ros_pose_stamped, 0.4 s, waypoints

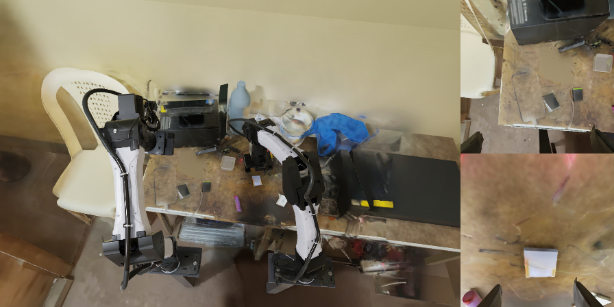R 343 -60 47, -15 -4 -99, 21 -98 1, 58. L 281 275 303, 48 0 -88, 1 -100 1, 92. Camera -150 32 970, 53 2 -85, 7 -100 2
right_pose: {position: {x: 0.3431, y: -0.0601, z: 0.0466}, orientation: {x: 0.991, y: 0.107, z: -0.078, w: 0.011}}
right_gripper: {position: 0.0580}
left_pose: {position: {x: 0.2815, y: 0.2751, z: 0.3033}, orientation: {x: 0.968, y: 0.008, z: 0.250, w: 0.002}}
left_gripper: {position: 0.0918}

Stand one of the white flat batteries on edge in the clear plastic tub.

right_pose: {position: {x: 0.3474, y: -0.0621, z: 0.0132}, orientation: {x: 0.991, y: 0.108, z: -0.073, w: 0.018}}
right_gripper: {position: 0.0577}
